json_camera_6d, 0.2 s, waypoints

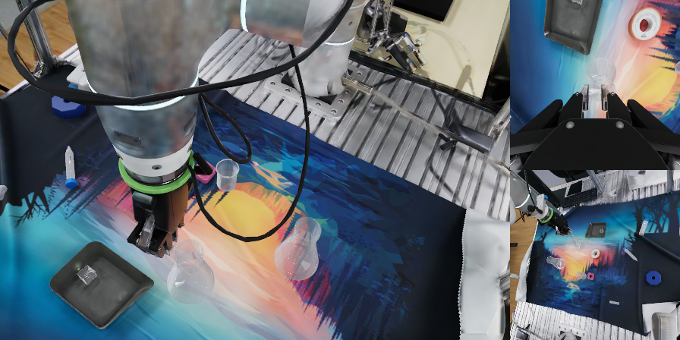R -133 108 655, -9 60 80, 31 -74 59, 19. Camera 782, 9 -60 -79
{"arm": {"position": [-0.133, 0.108, 0.655], "rotation": [-0.947, -0.298, 0.119, 0.308, -0.743, 0.595], "gripper": 0.019}}

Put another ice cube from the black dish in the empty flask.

{"arm": {"position": [-0.101, 0.088, 0.643], "rotation": [-0.963, -0.258, 0.082, 0.253, -0.754, 0.606], "gripper": 0.000}}
